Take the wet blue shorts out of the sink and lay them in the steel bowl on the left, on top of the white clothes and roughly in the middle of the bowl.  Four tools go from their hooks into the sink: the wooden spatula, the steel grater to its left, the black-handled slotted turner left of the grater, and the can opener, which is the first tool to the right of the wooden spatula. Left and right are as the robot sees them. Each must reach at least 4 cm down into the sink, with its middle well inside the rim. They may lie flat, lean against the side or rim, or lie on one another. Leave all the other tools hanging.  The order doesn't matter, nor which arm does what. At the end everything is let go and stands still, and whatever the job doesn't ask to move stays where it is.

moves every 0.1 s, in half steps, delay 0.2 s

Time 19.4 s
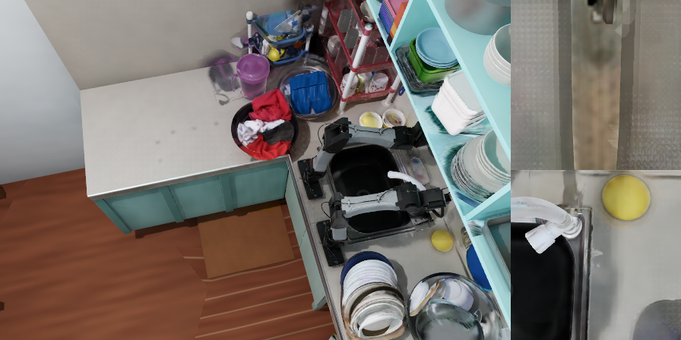C564 R658877386550586503517493402092 L697852463597499526526500403016

L506516500
L507516499
L507516499
L506514500
L506516500
L506516500
L507516499
L507516499
L506516500
L506516500
L506516500
L506516500
L506516500
L504504501
L500492503
L500480503
L499470501
L499460501
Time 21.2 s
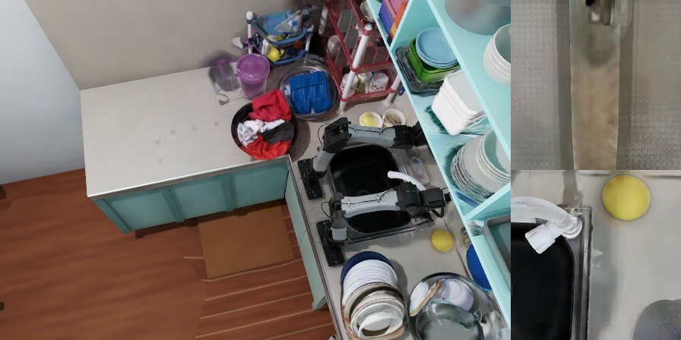C564 R658877386550586503517493402092 L697852463597502525525502403016

L496454501499498490490
L492456500499498490490
L486464500499498490490
L479466498500498489490
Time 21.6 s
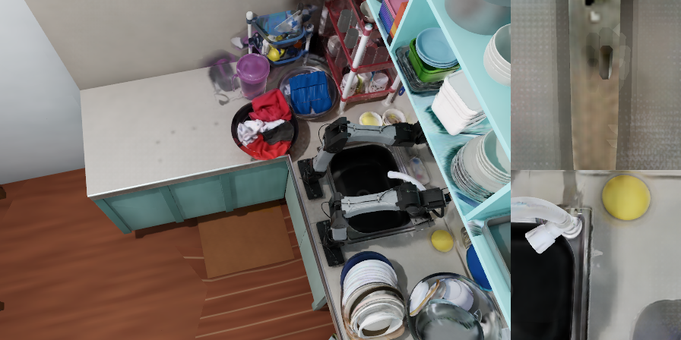C564 R658877386550586503517493402092 L697848463597501525525501403016

L470466495500498489490
L460468494500498489490
L449472494500498492490
L441472494500498492490
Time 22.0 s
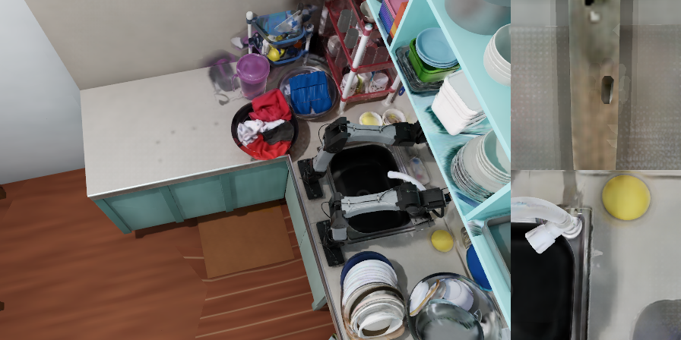C564 R658877386550586503517493402092 L696847463597499525525501403016

L436470490500498492490
L418468488500498492490
L404474488500496494490
L394516515496490510490
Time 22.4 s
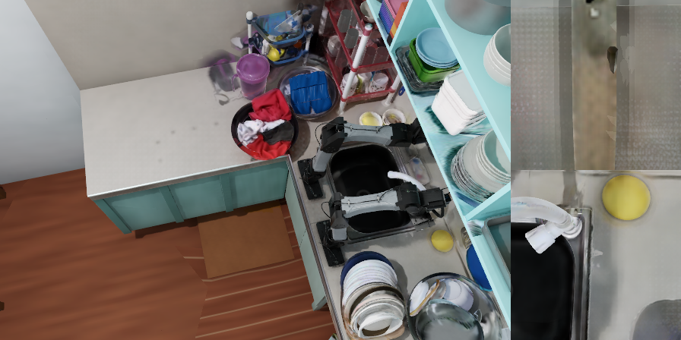C564 R658877386550586503517493402092 L692848462597499524524501403016

L392564541493484527490
L398616561487476541490
L383660575481468555490
L370706591477456562490
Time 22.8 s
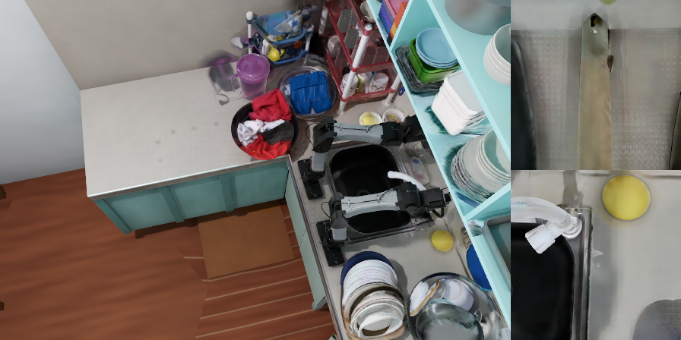C564 R658877386550586503517493402092 L685844461598500521521500402016

L355752606474446568490
L339798622471436576490
L323846637471428585490
L323844637475428580490
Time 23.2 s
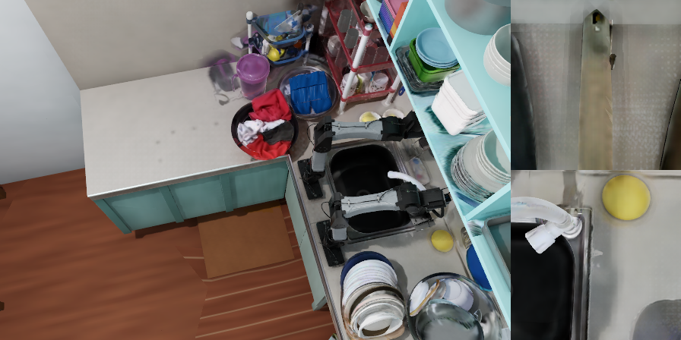C564 R658877386550586503517493402092 L684843461598511519519496402016

L308890647475422589490
L308890647479422587490
L309888648485424582490
L309888648488424582490
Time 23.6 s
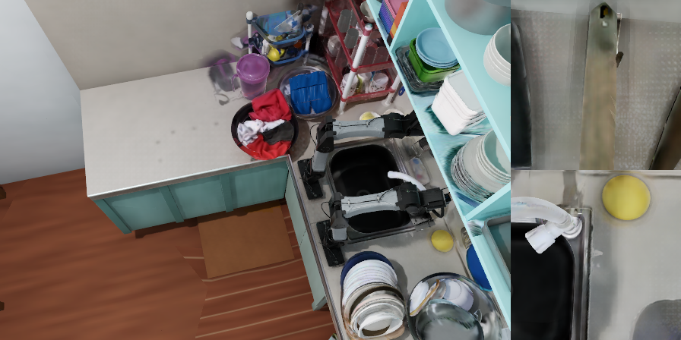C564 R658877386550586503517493402092 L684843461597519518520489403016

L308888650491426582490
L308888650494426582490
L308886650495426581490
L308888650495428581490
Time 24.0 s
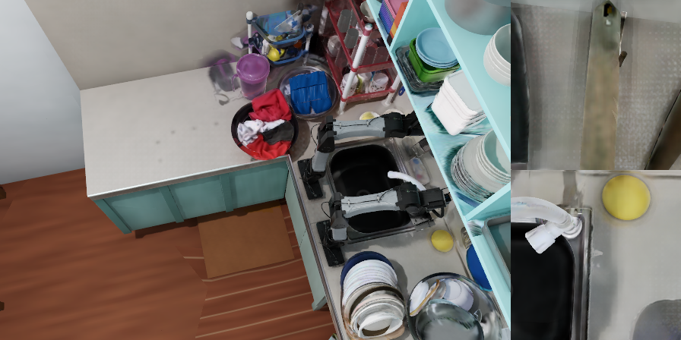C564 R658877386550586503517493402092 L684844461596521518521486403016

L308888650495428581490
L308888650495428581490
L308888650495428581490
L308886650495428581490
L308888650496428582490
L308888650496428582490
L500500500500500500490
hold
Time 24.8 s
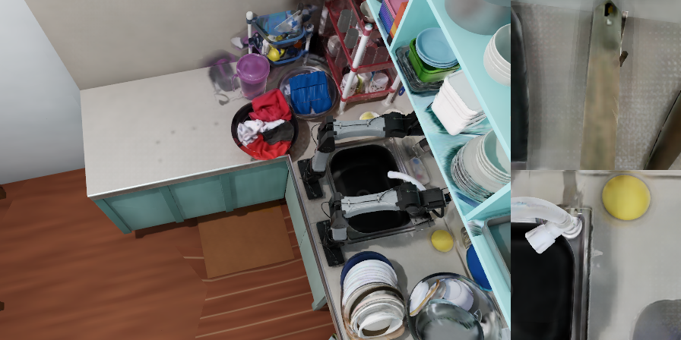C564 R658877386550586503517493402092 L684844461596521518521486403017

L501510504500498506490
L503512506500496508490
L500512506499496507490
L497510508500494506490
L494510508499494504490
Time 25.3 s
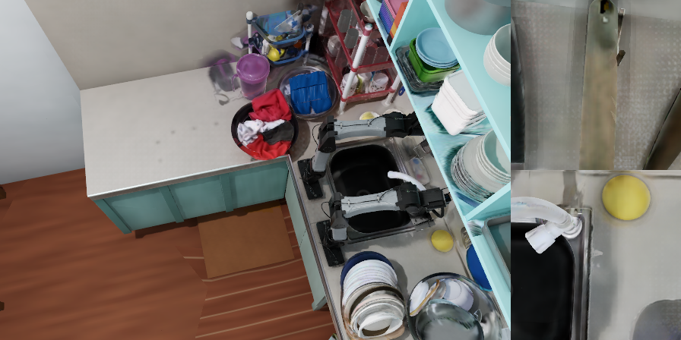C564 R658877386550586503517493402092 L685844461596522517520486403016

L494510508499494504490
L500510508504494501490
L503512509509492497490
L507512510514490492490
L510512510519488487490
L506506514523486486490
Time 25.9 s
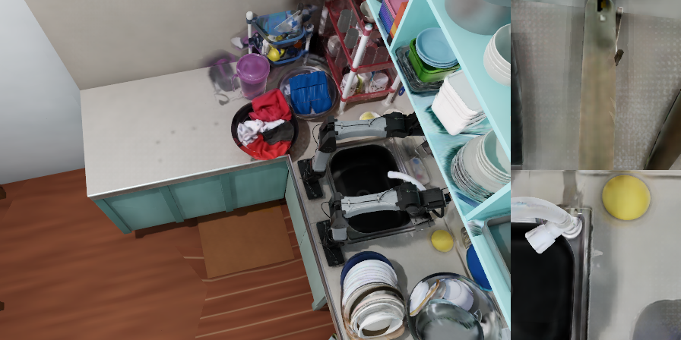C564 R658877386550586503517493402092 L686845460597520517520488403016

L501502516524484485490
L496498516523486486490
L491498514520486489490
L487496510514490492490
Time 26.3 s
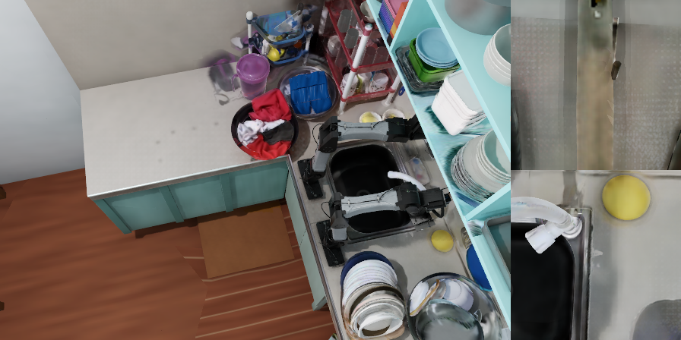C564 R658877386550586503517493402092 L690845462597508523523495403016

L484496507510492493490
L480496503509494492490
L476494501507494490490
L472494500506494489490
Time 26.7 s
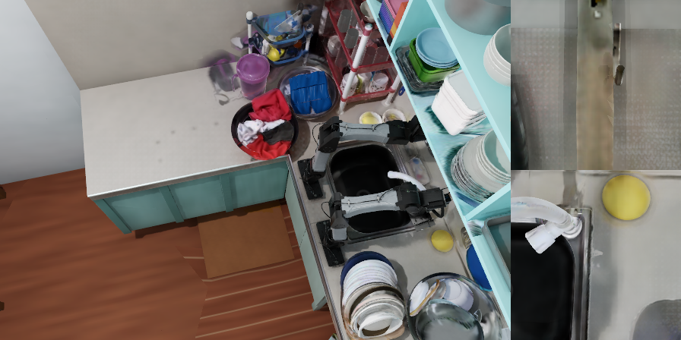C564 R658877386550586503517493402092 L691845462597502525525499403016

L466486500506494486490
L460484497504496484490
L459482495504496484490
L463484494504496490490
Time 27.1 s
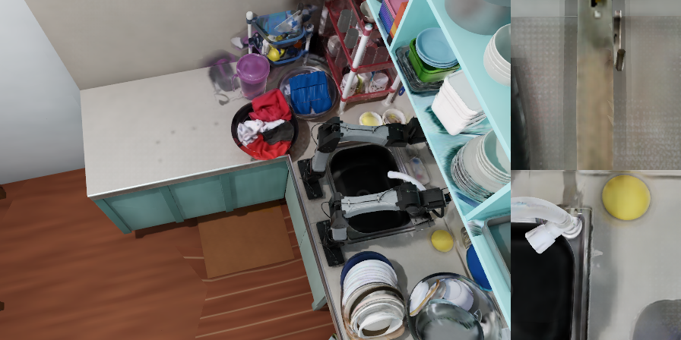C564 R658877386550586503517493402092 L690847463597496525525500403016

L470484495503496494490
L473486498501496496490
L475486500501496496490
L475486500501496496490
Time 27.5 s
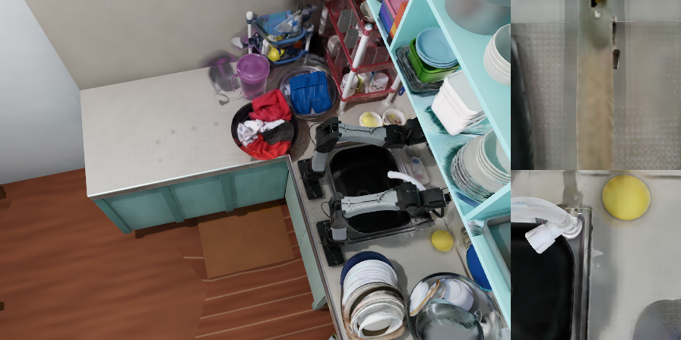C564 R658877386550586503517493402092 L688846462597493525525500403016

L475486500500496494490
L479486498500496494490
L489492500
hold
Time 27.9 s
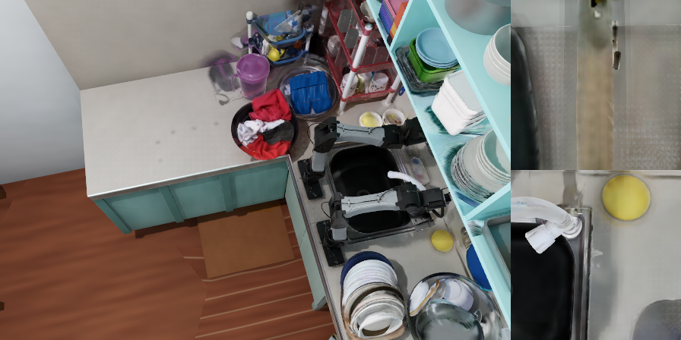C564 R658877386550586503517493402092 L686845462596491526526500404016

L501506501
L501504499
hold
hold
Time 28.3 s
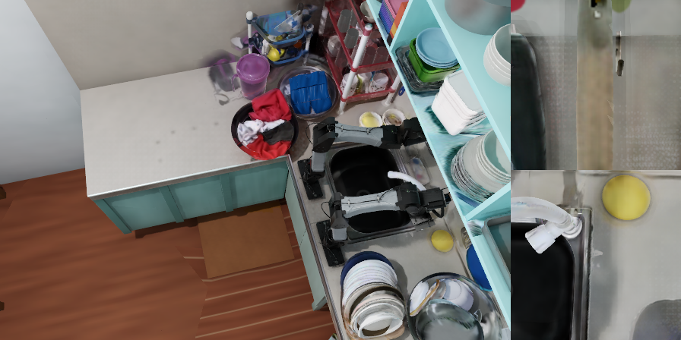C564 R658877386550586503517493402092 L685845462596491527527500404016

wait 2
L493510504499500504490
L483520508499498507490
L462542521496496516490
L445558532493494524490
L433574540488490528490
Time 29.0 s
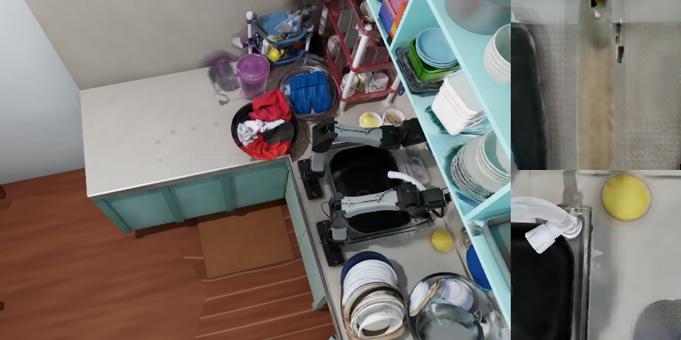C564 R658877386550586503517493402092 L683848462596495527527502404016

L432584553484484530490
L437606559478480532490
L443624562474474537490
L446636565473470541490
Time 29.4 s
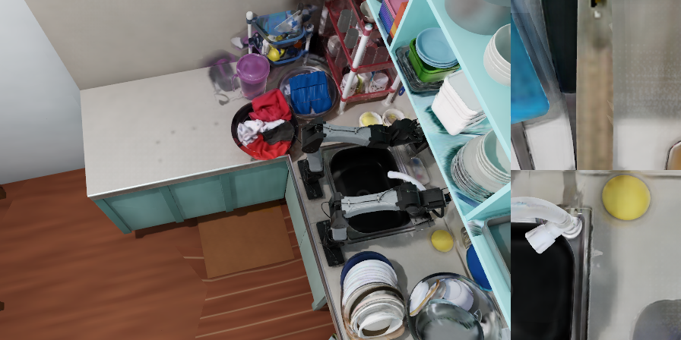C564 R658877386550586503517493402092 L671862468594515532532504405016

L446640565473468541490
L446636562471466537490
L446636559471466537490
L447638546470462535490
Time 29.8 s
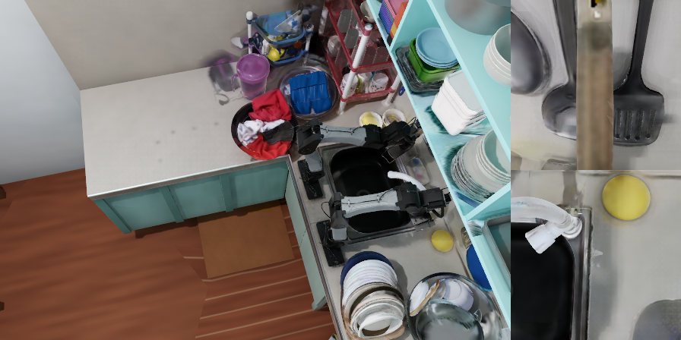C564 R658877386550586503517493402092 L663885476581543541544504410016

L450646538467460535490
L455658525464456535490
L453666518463452536490
L453666504463448534490
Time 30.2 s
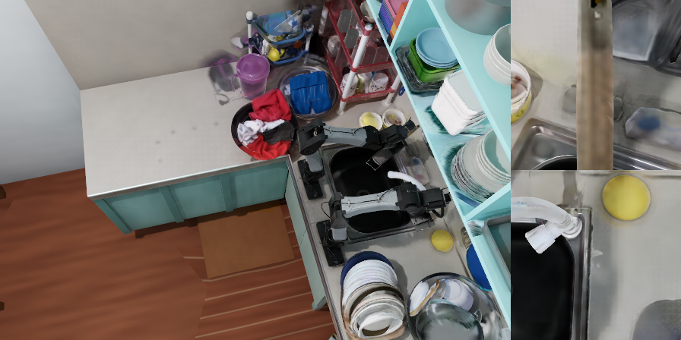C564 R658877386550586503517493402092 L655906481563564545557502418016

L455666494462444532490
L453666484460442531490
L454666476460440528490
L452664468460440528490
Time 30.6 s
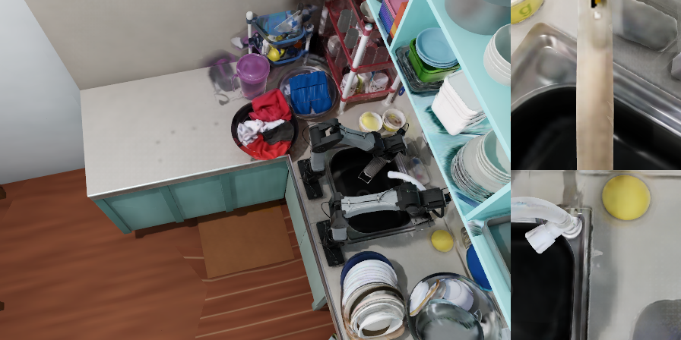C564 R658877386550586503517493402092 L649932480538582543575501433016

L452664463457440528490
L458648463463446522490
L466634463467452518490
L475612466473460512490
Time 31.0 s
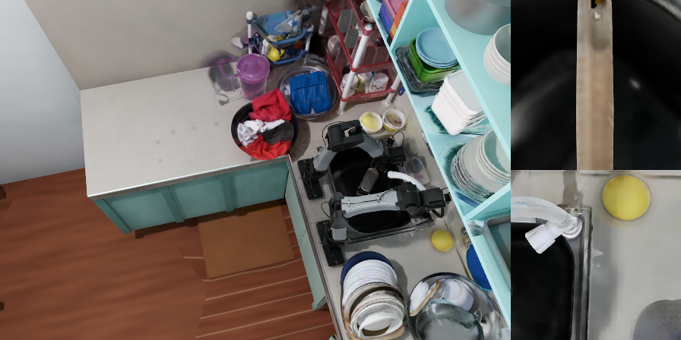C564 R658877386550586503517493402092 L643956476513593535589504455016

L476600467477466511490
L482588470483470508490
L480582472486474508490
L480572477487476507490
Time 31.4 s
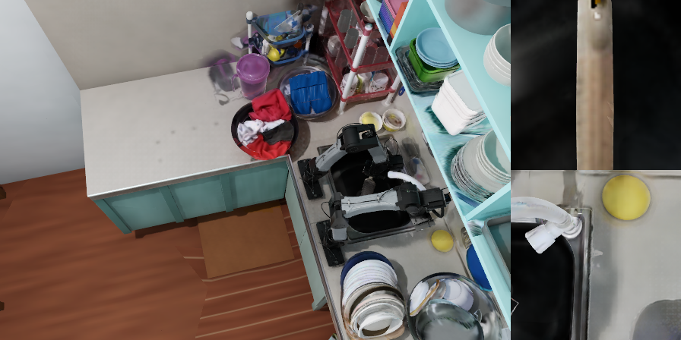C564 R658877386550586503517493402092 L641971472505596527595504469016

L483562480489480506490
L483548486490484507490
L482542487491486508490
L485530490494490508490
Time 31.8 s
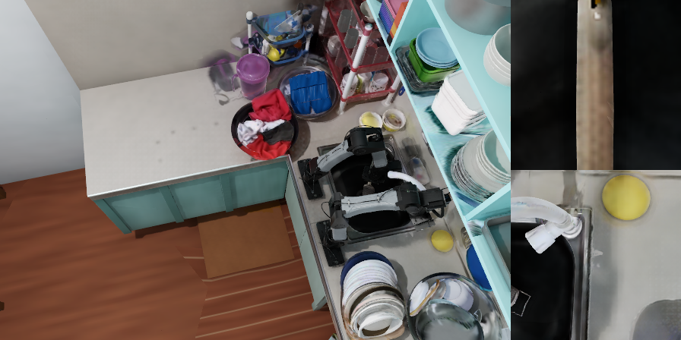C564 R658877386550586503517493402092 L641980469502597523597503477016

L489522491494492506490
L492516494496494504535
L492516494496494504535
L490516496497494506524
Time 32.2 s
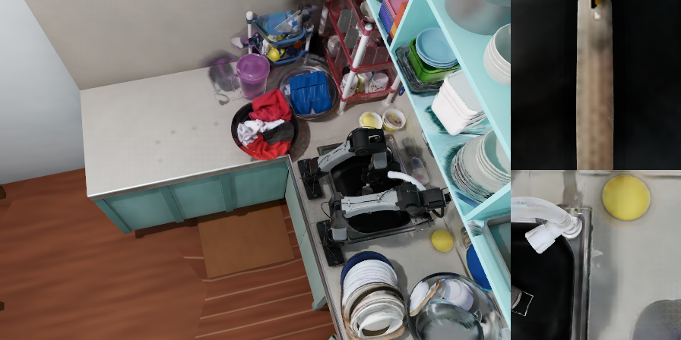C564 R658877386550586503517493402092 L640981468501598522598504478026

L490516496497494506500
L493514496497496506500
L497508497
L503502497
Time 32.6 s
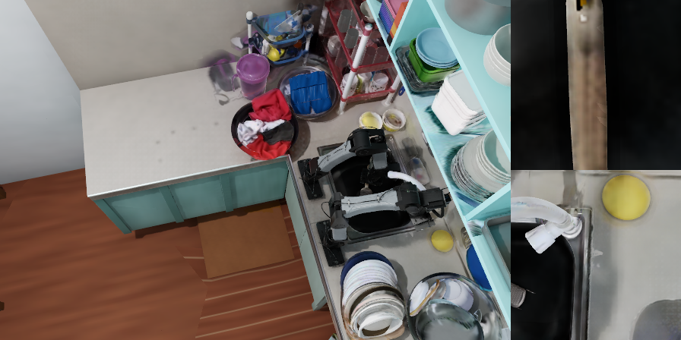C564 R658877386550586503517493402092 L639983468499598521598505480050

hold
hold
hold
hold
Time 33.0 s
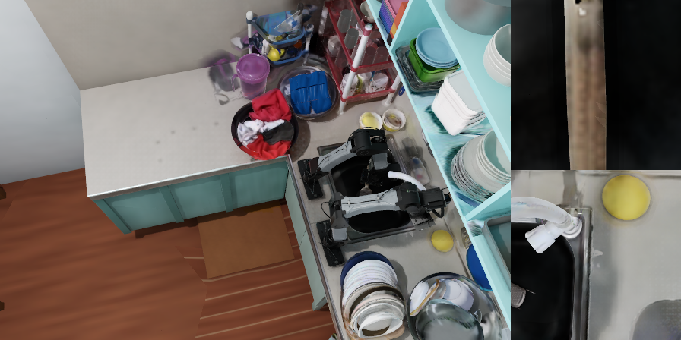C564 R658877386550586503517493402092 L640983468499598521598505481050

hold
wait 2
L499482504500504500500
L497466508501510499500
L498424518504520496500
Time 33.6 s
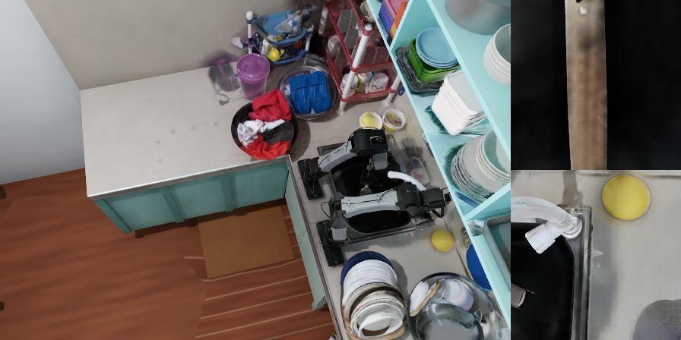C564 R658877386550586503517493402092 L639983468498598521598506481050

L501382530506532492500
L502352540510540487500
L500348545514546486500
L501354541521548482500
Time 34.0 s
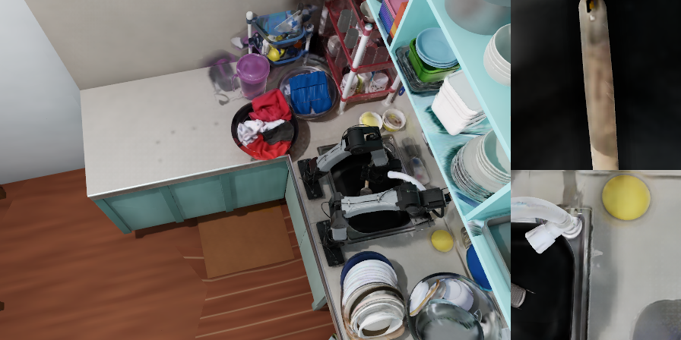C564 R658877386550586503517493402092 L638969470501598521595506470050

L505358537528550478500
L511362534537548472500
L514364534543546469500
L512366533546544469500
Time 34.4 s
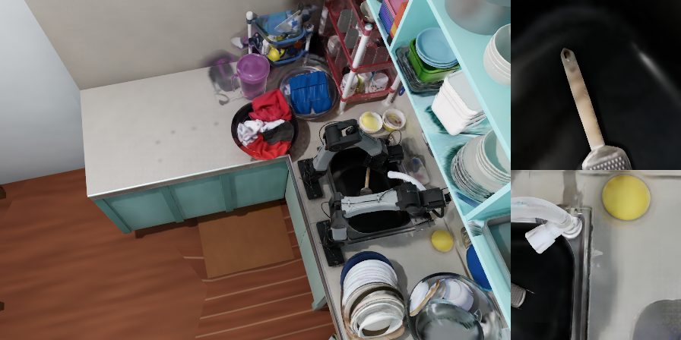C564 R658877386550586503517493402092 L641945474521594528586496449050

L514368528547544471500
L517368526548544469500
L521364524548544467500
L524362519547544465500
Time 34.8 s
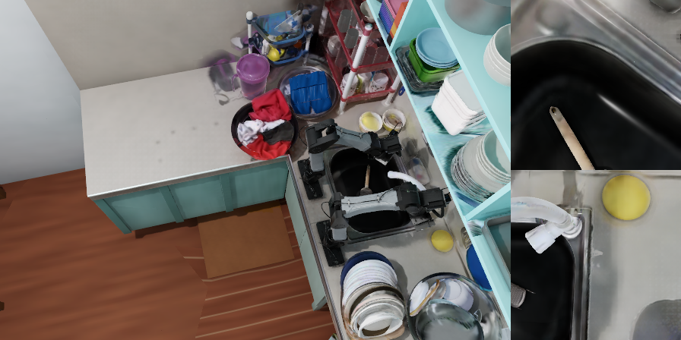C564 R658877386550586503517493402092 L645924477546581537572491431050

L525362512547542465500
L531362500544538465500
L535358490540536464500
L546354472536534459500
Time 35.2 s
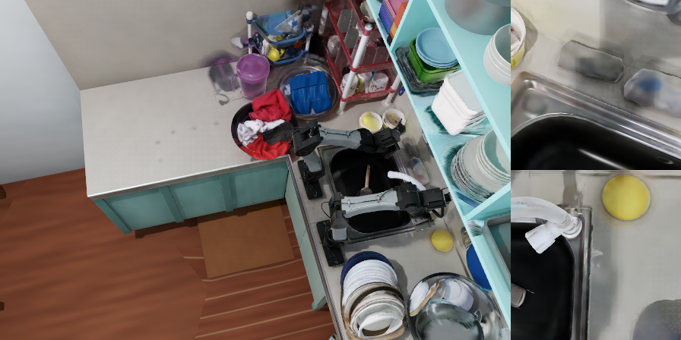C564 R658877386550586503517493402092 L650905478568561540554494416050

L548352458534534458500
L553358437529530458500
L554362424526526458500
L560370416522520459500
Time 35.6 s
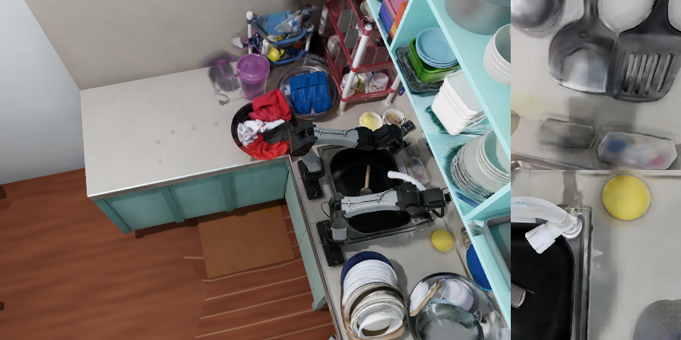C564 R658877386550586503517493402092 L659885472586538535538498408050

L563386419520514463500
L567406426517506466500
L570418431516502470500
L564438443513496476500
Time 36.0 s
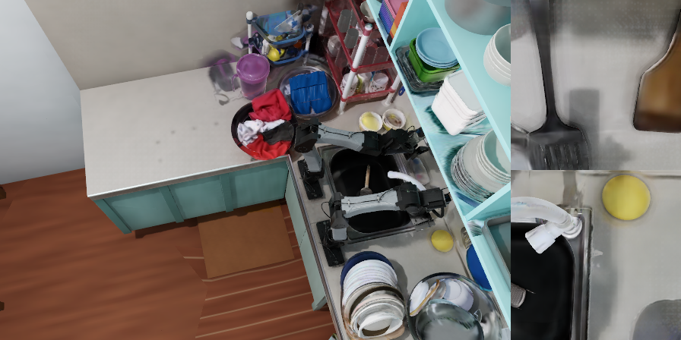C564 R658877386550586503517493402092 L671868455596515523524497403050

L558452454511494480500
L538460473510492485500
L526464486507490487500
L508466500504492490500
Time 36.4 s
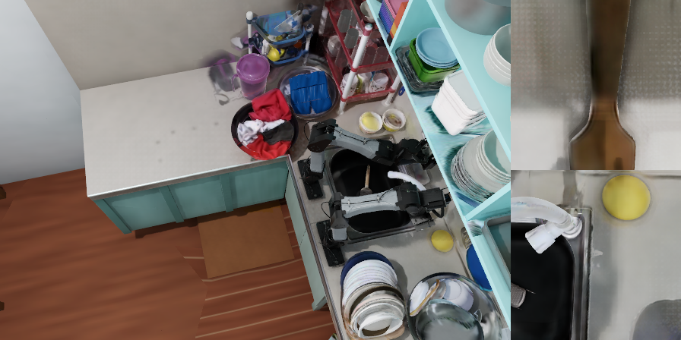C564 R658877386550586503517493402092 L683863444598505521521500402050

L500468506503492492500
L496470510503494492500
L496474510503496492500
L497476508503496492500
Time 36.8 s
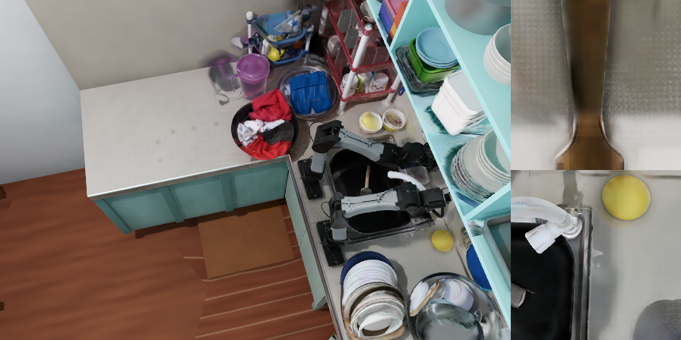C564 R658877386550586503517493402092 L684862442597504523523500403050

L497476508503496494500
L496484507
L497486506
L496492504
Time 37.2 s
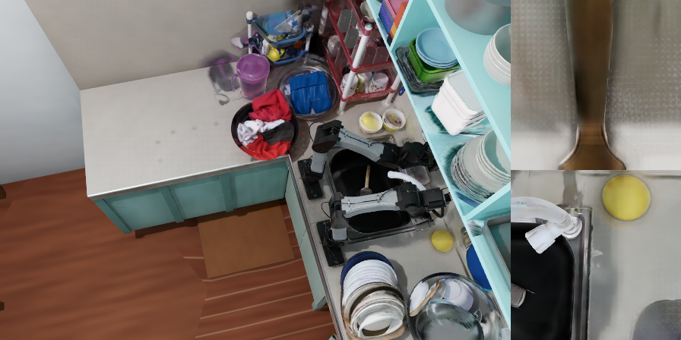C564 R658877386550586503517493402092 L684860443597501524524500403050

L497494503
L497494503
L497494503
L497494503
